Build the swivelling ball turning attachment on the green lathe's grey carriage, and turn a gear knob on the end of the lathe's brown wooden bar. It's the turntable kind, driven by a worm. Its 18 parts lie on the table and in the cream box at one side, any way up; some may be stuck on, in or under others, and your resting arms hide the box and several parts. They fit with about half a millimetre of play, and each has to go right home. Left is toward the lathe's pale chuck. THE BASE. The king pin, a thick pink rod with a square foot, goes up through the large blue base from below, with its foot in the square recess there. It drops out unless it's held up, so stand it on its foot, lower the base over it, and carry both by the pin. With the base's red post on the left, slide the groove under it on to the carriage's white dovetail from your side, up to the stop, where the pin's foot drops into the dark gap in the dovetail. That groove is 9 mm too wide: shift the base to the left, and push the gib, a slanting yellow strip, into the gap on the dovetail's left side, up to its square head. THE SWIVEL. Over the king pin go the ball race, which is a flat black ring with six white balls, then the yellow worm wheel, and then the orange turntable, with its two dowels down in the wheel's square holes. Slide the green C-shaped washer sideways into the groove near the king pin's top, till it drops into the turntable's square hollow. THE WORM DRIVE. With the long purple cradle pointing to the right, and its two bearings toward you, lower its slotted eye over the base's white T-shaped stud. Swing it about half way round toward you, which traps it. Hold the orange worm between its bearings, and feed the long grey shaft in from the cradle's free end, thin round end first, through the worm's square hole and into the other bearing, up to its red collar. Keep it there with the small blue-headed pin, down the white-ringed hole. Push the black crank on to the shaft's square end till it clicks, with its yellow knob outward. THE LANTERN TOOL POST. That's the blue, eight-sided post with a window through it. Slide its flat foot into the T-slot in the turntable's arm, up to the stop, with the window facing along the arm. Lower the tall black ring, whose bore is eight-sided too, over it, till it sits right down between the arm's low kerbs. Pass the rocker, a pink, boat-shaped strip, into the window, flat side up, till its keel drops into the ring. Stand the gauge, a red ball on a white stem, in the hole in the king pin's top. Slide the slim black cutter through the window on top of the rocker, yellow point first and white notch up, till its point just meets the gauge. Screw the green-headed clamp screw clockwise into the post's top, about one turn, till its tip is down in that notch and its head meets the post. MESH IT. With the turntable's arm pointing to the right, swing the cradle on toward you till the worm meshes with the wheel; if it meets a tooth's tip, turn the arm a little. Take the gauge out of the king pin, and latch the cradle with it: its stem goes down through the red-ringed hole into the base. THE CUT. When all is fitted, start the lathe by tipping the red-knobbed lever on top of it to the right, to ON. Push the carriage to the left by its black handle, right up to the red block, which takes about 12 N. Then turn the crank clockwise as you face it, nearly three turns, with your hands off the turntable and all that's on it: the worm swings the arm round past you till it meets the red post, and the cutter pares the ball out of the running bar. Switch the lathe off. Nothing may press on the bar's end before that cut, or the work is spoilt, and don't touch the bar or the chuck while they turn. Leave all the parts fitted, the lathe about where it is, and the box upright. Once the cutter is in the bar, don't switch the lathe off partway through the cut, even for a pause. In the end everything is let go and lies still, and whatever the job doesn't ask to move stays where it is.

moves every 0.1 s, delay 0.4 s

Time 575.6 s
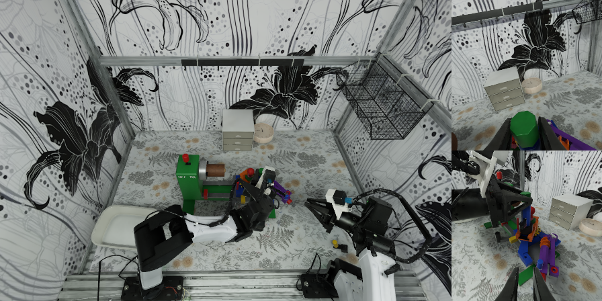C550 R568669334422518560560497580018 L532664362524501597595521476027

L503501498501528504490
L503501498501527504490
L502501497501527505490
L502501496501527505490
L501502495501527505490
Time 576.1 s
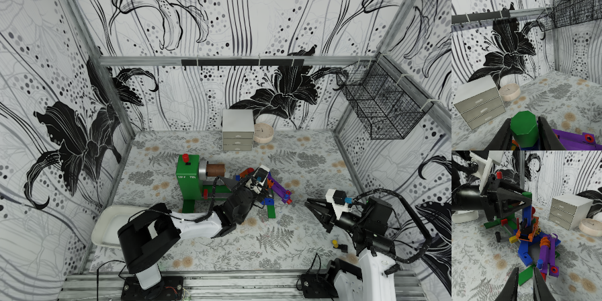C550 R568669334422518560560497580018 L532664362554501584582521447026

L501502495502527504490
L501502494502527504490
L501502494502528504490
L502502495502528504490
L502502496502527504490
